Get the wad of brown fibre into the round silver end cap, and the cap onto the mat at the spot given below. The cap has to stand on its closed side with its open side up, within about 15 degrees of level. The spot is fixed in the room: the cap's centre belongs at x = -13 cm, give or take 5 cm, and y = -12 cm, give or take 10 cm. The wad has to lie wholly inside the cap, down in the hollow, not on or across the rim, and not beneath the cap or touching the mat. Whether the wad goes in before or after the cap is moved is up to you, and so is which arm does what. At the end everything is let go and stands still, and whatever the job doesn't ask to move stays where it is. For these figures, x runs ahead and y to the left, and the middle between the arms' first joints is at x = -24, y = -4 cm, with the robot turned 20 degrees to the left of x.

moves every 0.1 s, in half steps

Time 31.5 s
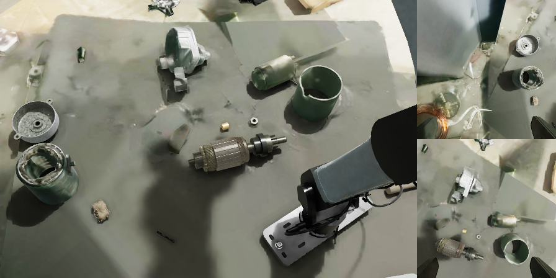C562 R526603369476589538583498556092 L411599295473587541585502553092

L518522506502504501460
L532544512504506500460
L549558515505508499475
L556556512509508501493
L557556513509508501500
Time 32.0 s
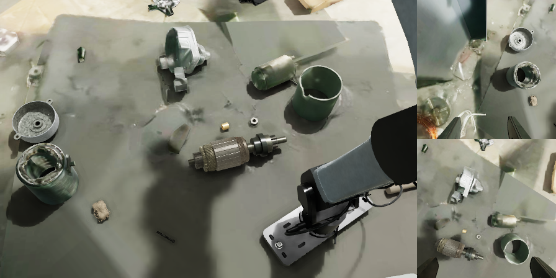C562 R526603369476589538583498556092 L418611298475586544588501547047

L540536507507504500500
L539538509507502500500
L540546514509502501500
L552560514507504500500
L535540507
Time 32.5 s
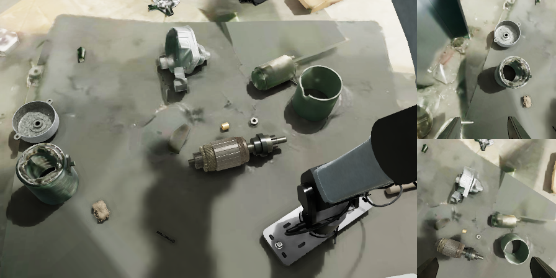C562 R526603369476589538583498556092 L428622301478584549591500541047

L535542507505500499500
L539546513509502501500
L548560512509504501500
L533542508505502499500
L531542507505500499500
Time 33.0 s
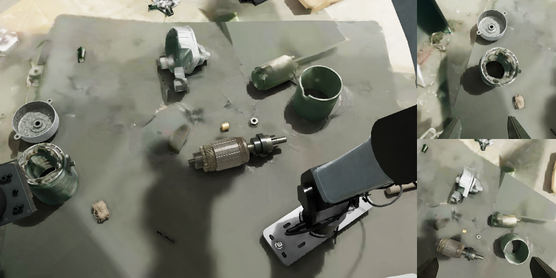C562 R526603369476589538583498556092 L436633303481582553593498536047

L536546514509502501500
L546562513509504501500
L531544507
L529544506504498500500
L532548512509500501500
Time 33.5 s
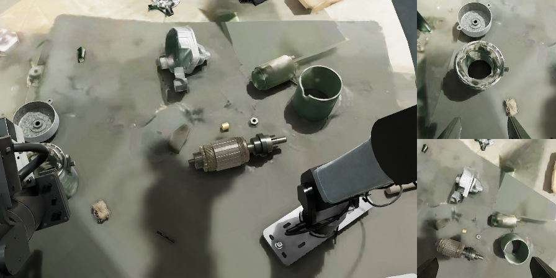C562 R526603368476589538583498556092 L445644307483580558595498530047

L540564512509504501500
L526548504
L526548504504500500500
L528548512508500502500
L530560508506502501500
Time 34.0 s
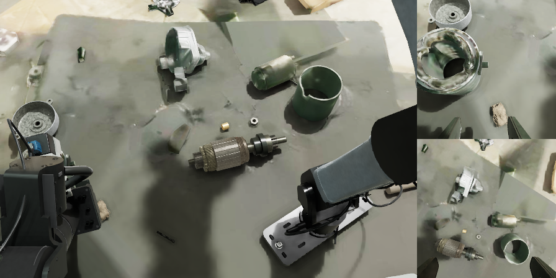C562 R526603368476589538583498556092 L452656309486576563597497525047

L521554503503500502500
L513546501
L511536502
L509532501
L506528501
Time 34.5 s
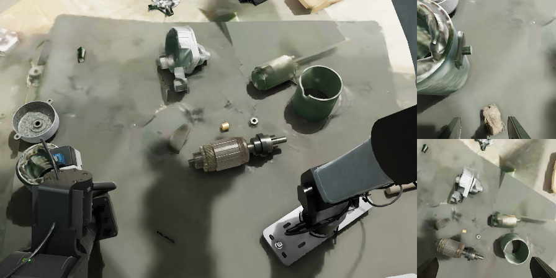C562 R526603368476589538583498556092 L456665310486576564597498523047

L504522500503498499500
L504518500
L506518501
L506516501
L504518500
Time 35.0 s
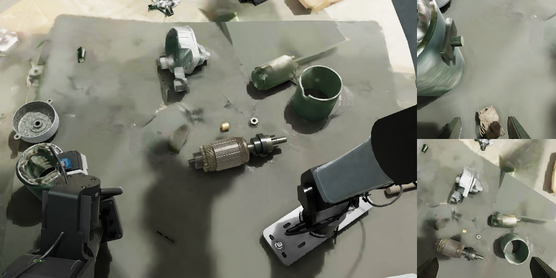C562 R526603368476589538583498556092 L457669310486575565597498523047

L504512500
L503506499
hold
hold
hold
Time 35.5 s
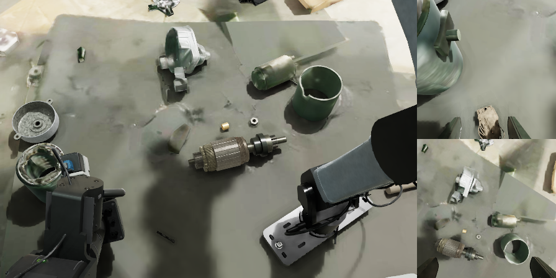C562 R526603368476589538583498556092 L457670310486575564597498523047

L504504500500498500500
L507510500497498501500
L508514498495498501500
L507514500495498501500
L503506502
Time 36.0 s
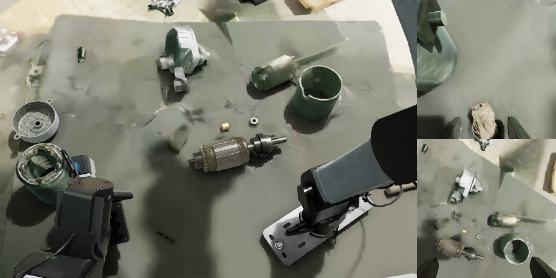C562 R526603368476589538583498556092 L459673309486578561597499523047

L502506501497498501500
L500506500496498500500
L498510499495500501500
L498510499495500501500
L498512499495500501500
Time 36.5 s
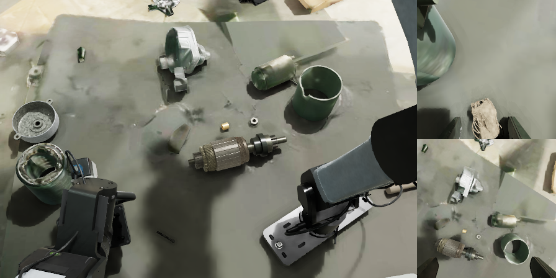C562 R526603368476589538583498556092 L459675308485580559597501524047

L499512497493500500500
L500500500500500500500
L500500500
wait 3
L501500498
L501500498500500500460
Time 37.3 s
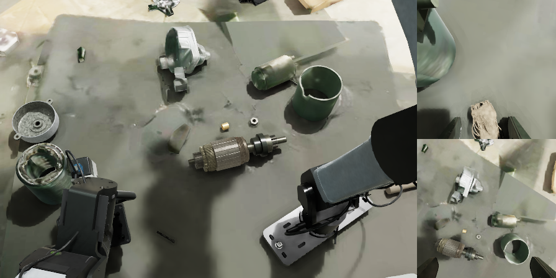C562 R526603368476589538583498556092 L459675309485579559597501524035

L500500500500500500460
L500500500498500499477
L501500498498500499489
L500500500500500500489
L500500500500500500489
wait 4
L506472506
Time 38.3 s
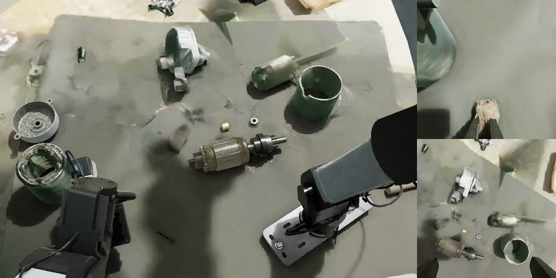C562 R526603368476589538583498556092 L458675308484580558597502524012

L511446513498500499490
L516408549501502498490
L518378587506502497490
L518392608509502496490
L511428604506502497490
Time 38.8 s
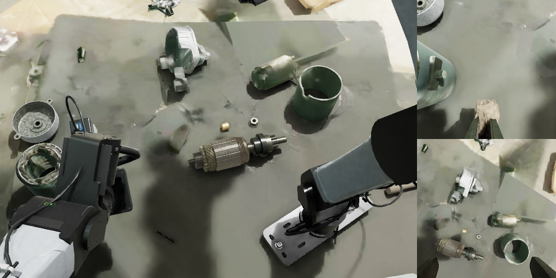C562 R526603368476589538583498556092 L461661318484582555597503524012

L505458594
L498470566
L492472569501506498490
L484474579501506498490
L480474597501506498490
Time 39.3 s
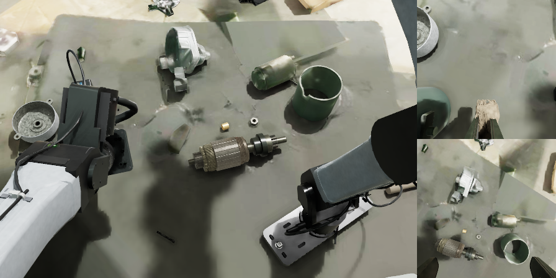C562 R526603368476589538583498556092 L460658332485584552597503524012

L488478572503506499490
L471478562503508499490
L453480560501508498490
L436478569500508500490
L457482554502508501490
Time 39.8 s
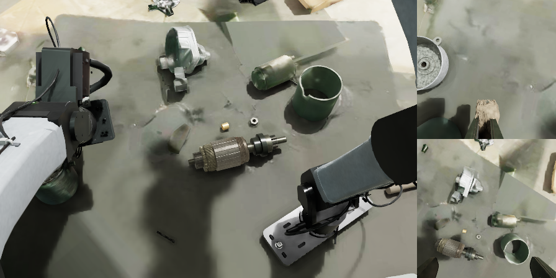C562 R526603368476589538583498556092 L451657343485585550597503525011

L452484542503510499490
L439484536501510498490
L419484539500510500490
L444484532502510501490
L447490531503512499490
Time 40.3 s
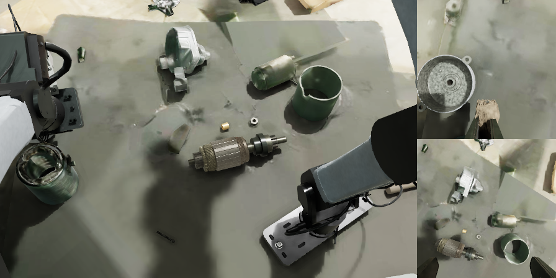C562 R526603368476589538583498556092 L439657347486587548597503524011

L442496531503512499490
L428498532503510499490
L440498527502510501490
L457500526503510499490
L467504525504510500490
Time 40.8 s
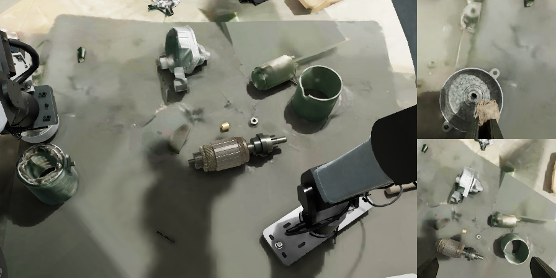C562 R526603368476589538583498556092 L428660350487588546597502522011

L471506522504508500490
L472504523504508500490
L476498525506506501490
L477494528509506501490
L478492526509504501490
